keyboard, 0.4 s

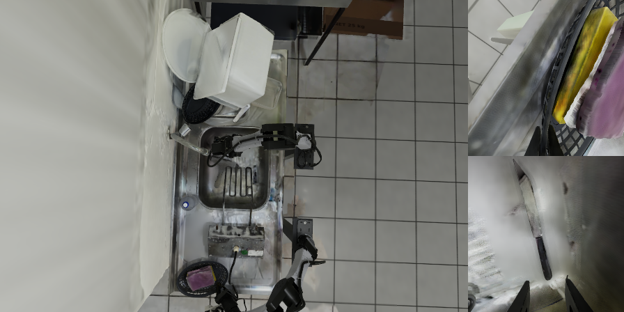R 24 1401 169, 13 96 23, 22 -25 94, 31. L -67 1316 -498, -45 77 45, -50 -63 59, 5. Camera 1480, 0 100 8, 100 0 0

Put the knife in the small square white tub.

R> x1 L> x5
